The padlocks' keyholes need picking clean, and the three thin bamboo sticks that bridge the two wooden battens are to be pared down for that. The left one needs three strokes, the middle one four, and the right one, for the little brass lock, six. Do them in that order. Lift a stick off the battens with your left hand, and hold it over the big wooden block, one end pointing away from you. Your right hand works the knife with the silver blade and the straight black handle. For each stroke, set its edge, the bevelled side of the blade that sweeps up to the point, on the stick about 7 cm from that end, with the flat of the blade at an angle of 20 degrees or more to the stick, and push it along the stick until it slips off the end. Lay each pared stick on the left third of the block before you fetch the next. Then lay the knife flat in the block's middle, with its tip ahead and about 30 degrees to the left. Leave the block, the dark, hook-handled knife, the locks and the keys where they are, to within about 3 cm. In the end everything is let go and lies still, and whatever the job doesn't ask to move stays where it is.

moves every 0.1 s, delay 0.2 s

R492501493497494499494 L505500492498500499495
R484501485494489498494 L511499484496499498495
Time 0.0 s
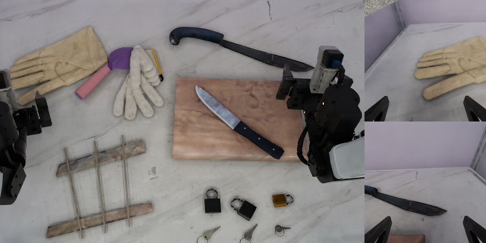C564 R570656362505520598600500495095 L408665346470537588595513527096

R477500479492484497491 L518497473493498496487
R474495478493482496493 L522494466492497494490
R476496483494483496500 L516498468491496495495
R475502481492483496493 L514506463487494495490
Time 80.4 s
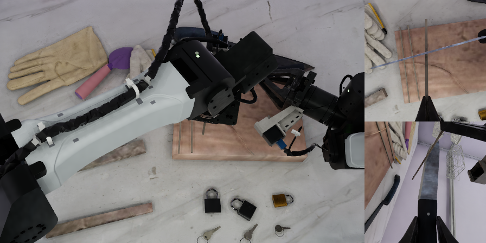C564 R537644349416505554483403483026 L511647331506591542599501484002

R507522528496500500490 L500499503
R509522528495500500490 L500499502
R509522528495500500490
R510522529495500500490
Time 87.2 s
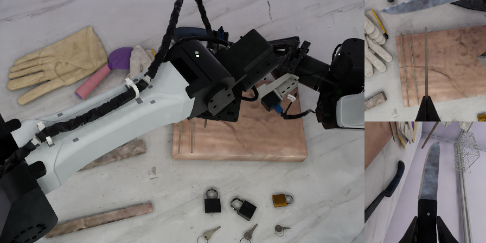C564 R539647368417507555483402486026 L512646333506589545599501485002

R503497500 L498502497
R503495501 L498502497
R502494501 L499502497
R501494501 L500501498
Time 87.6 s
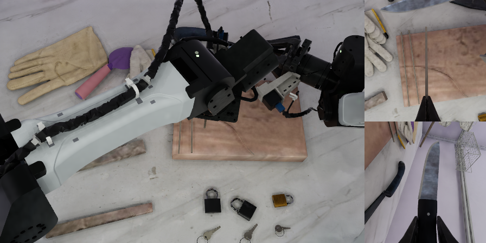C564 R540648368416509554483402489026 L512646333506589545599501485002

R500496500
R500497500
R500498500
hold
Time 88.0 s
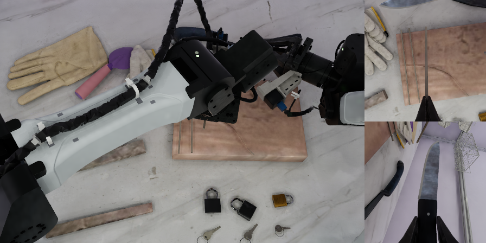C564 R540647368416508553483402488026 L511646332506590544599501485002

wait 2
L500510503506498500499
L500520505512496499499
L499529509518493499499
L504525513524492496499
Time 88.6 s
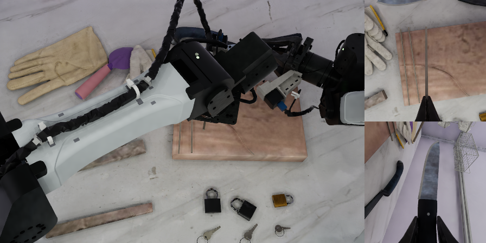C564 R540647368416508553483402488026 L510651331503590544599504485002

L510516519529492492499
L511508522530491491499
L511498523527492490499
L511495521523493491499
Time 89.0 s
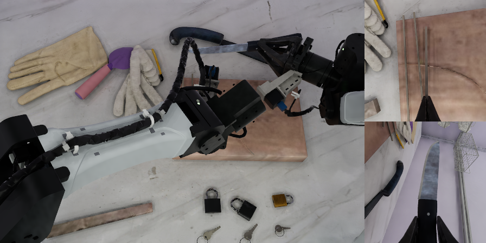C564 R540647368416508553483402488026 L508666331498582558599509490002

L508497518520493492499
L506500514517494494499
L505504510515495496499
L504504508512496497499
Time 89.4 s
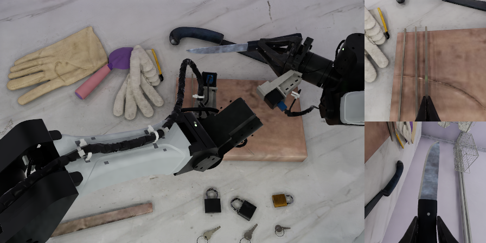C564 R540647368416508553483402487026 L509667335500571570600504496002

L503507506509496498499
L502510505506497500499
L501513503504498500499
L501515502504498501499
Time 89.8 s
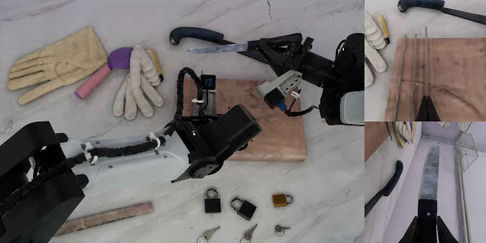C564 R540646368416508553483402487026 L510667337501566575600501498002

L500513501503498501499
L500510502503498501499
L500508501503498501499
L500507501503498501499
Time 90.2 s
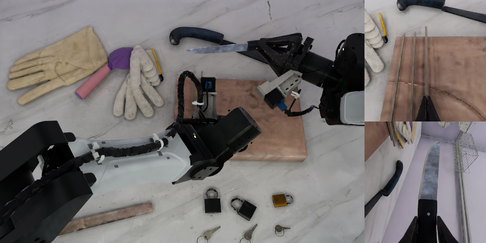C564 R540646368416508553483402487026 L510670337501566575600501498002

L500507501503498501499
L499507501503498501499
L499506500503499501499
L499503500
hold
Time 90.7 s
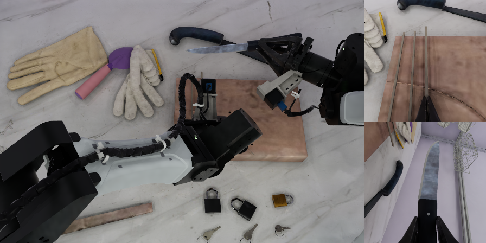C564 R540646368416508553483402487026 L510671337500565576600502499002

hold
hold
hold
hold
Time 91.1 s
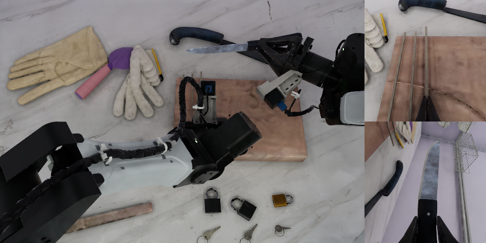C564 R540646368416508553483402487026 L510671337500563578600501499002

L500501500499500501514
L500501500499500500513
L500501500499500500510
hold
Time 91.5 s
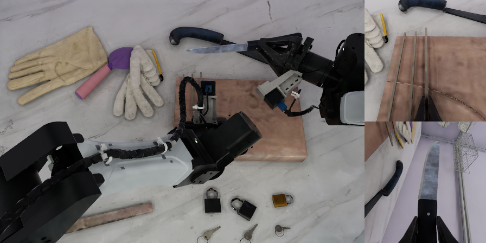C564 R540646368416508553483402487026 L510671337499563578600501500014

hold
hold
R499501495494504504490 L500495500
R498501489488507508490 L500490500
R497502484482510511490 L500481500
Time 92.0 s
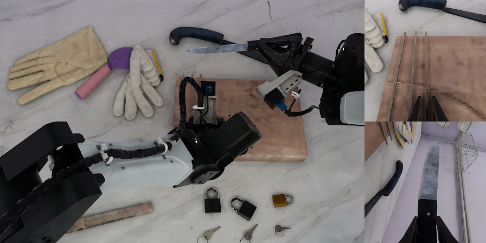C564 R540646368416508554483402488026 L510671337499563578600501500014

R497502484480512512490 L500473500
R496502485479513513490 L495466498
R496504485478513514490 L489460497
R497506487478513513490 L477460493502500496500
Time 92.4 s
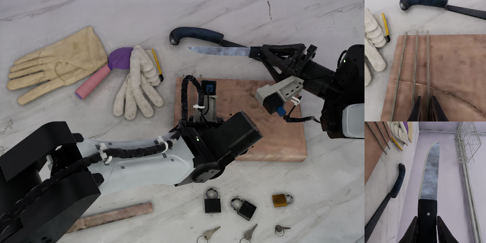C564 R540646362421510561493400506026 L509671337497565576600505499014

R498507489479512513490 L465466490502500496500
R498508491481511511490 L462477488
R498512491480510511490 L462481490
R498514489480510510490 L464480492501501497500
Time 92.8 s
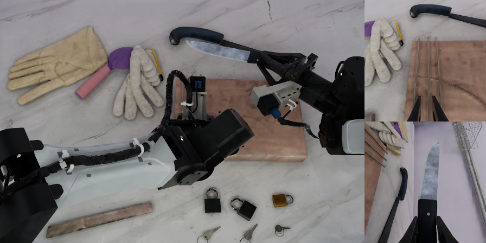C564 R540644358427511568506403522026 L500662332497564577600505500014

R498514489481510510490 L467480492501501496500
R498514489480510510490 L467480492502502495500
R498515489480510510490 L465483491502502495500
R499515489480509509490 L467487491501502496500
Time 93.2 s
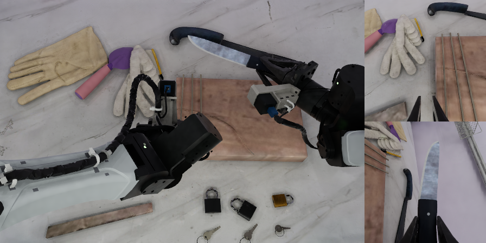C564 R539645355432515572517408535026 L488659329496564576600505501014

R498517487478510511490 L470488493502502496500
R498519485476512512490 L473489493502502495500
R497522483474513513490 L483491496501502496500
R498523483473513514490 L494491499501502496500
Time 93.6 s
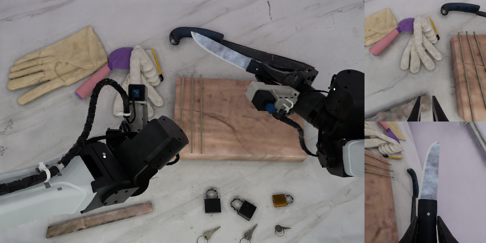C564 R538645351438520575529417547026 L475658325496564576600505501014

R499524484473514514490 L503491502502503496500
R500525483472514514490 L503493502501502496500
R500526482472514514490 L503493502502502496500
R500526482472514514490 L502493502502502496500
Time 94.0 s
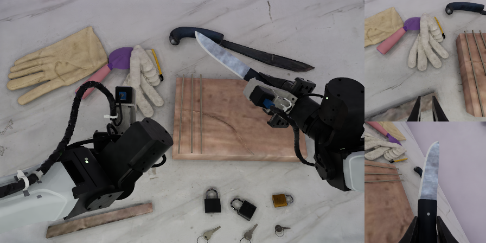C564 R538648347444529577546433558026 L473658325497564576600505500014

R499527482472514513490 L501493501502501496500
R499529481472514513490 L501495501
R499528480472514513490 L501497501
R500528479472515513490
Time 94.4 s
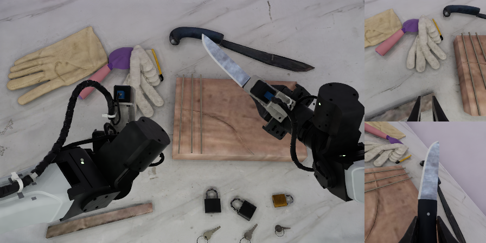C564 R537651343449538577561454564026 L474656325500563577600501499014

R500528479472515513490
R499527479472514513490
R499528480472514513490
R499526482473514513490
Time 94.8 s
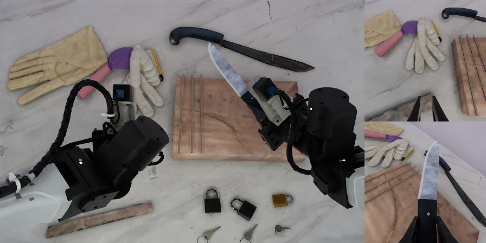C564 R537655338452549573574477563026 L474656325500563577600501499014

R499526487481510509490
R499524492488506505490
R498523495493503502490
R498522495495501501490
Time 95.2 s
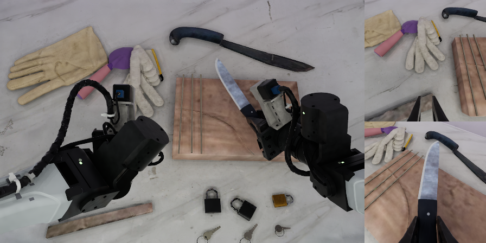C564 R537660334455557568582497557026 L474656325500563577600501499014

R497520496497500500490
R497515499
R496514500
R497515499
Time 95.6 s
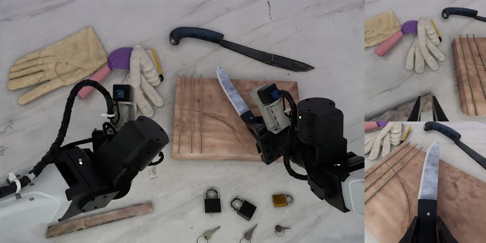C564 R537665333455560567583499556026 L474656325500563577600501499014

R497516499
R497515499
R497512499
R497508499
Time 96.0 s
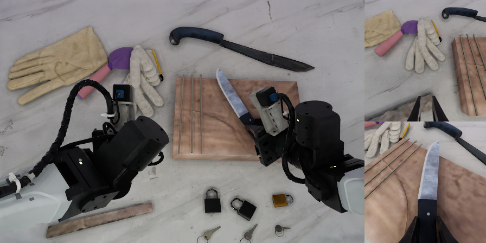C564 R537668333455560567583499556026 L474656325500563577600501499014

R497507499
R497508498
R497509498
R498508497
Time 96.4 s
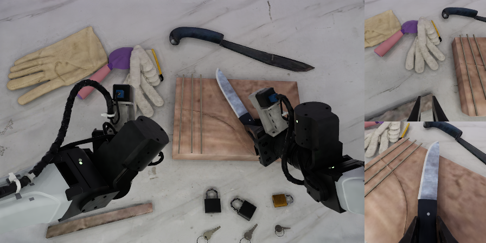C564 R537668333455559567583499556026 L474656325500563577600501499014

R499504498
R500503499
R500503499
R500503499
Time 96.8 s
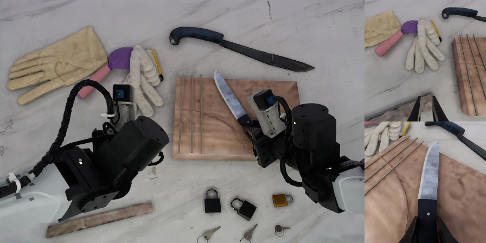C564 R537669333455559567583499556026 L474656325500563577600501499014

R500503498
R500503498
R500503498498500500520
R500503498498500500520
R501503498498500500518
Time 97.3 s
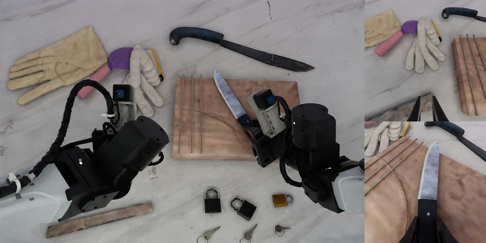C564 R537669333455559567583499556027 L474656325500563577600501499014

R501501499
R501501499
R501501499
R501494499
R500486499
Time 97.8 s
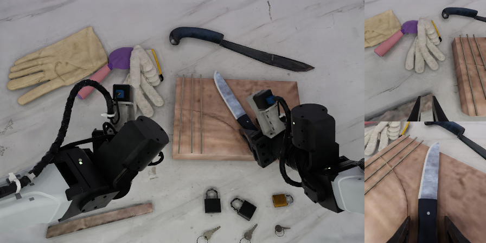C564 R537670333455560567583499556044 L474656325500563577600501499014

R502472498
R504458500
R520451492
R535454481
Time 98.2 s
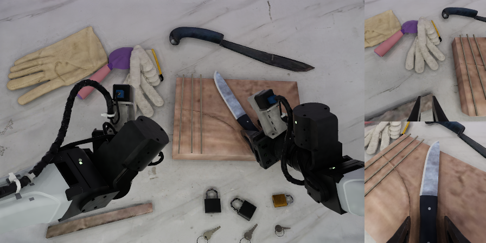C564 R537664332455560566583500556044 L474656325500563577600501499014

R542467473497499499500
R535477471496496498500
R516490477495494499500
R503497485495493499500
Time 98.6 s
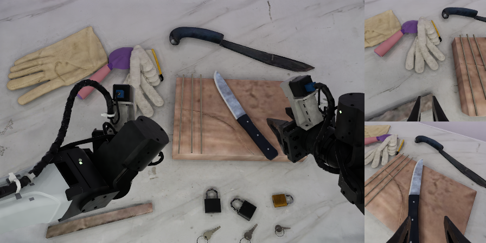C564 R550649328458557571586498551044 L474656325500563577600501499014

R496498491497494500500
R496495497499495500500
R497492500501496500500
R498490502502497500500
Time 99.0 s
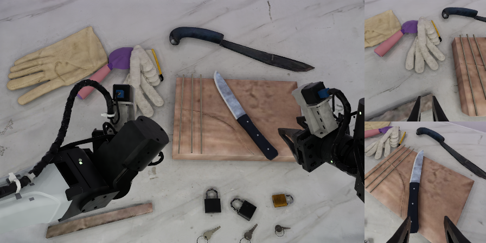C564 R552651324457561566584501554044 L474656325500563577600501499014

R499492502502498500500
R500496501
hold
hold
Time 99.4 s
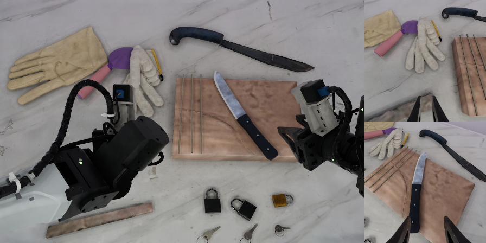C564 R551649324455560566582500557044 L474656325500563577600501499014

hold
hold
hold
hold
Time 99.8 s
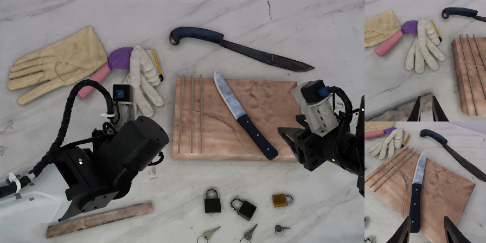C564 R551649324455561565582500557044 L474656325500563577600501499014

hold
hold
hold
hold
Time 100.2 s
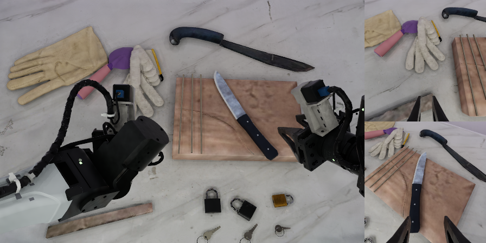C564 R551649324455561565582500557044 L474656325500563577600501499014

hold
hold
hold
hold
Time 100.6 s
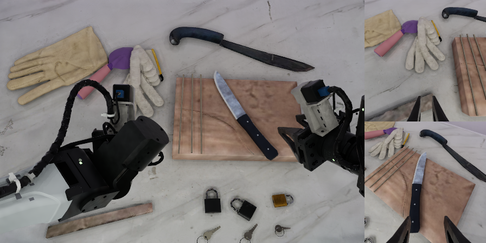C564 R551649324455561565582500557044 L474656325500563577600501499014

done
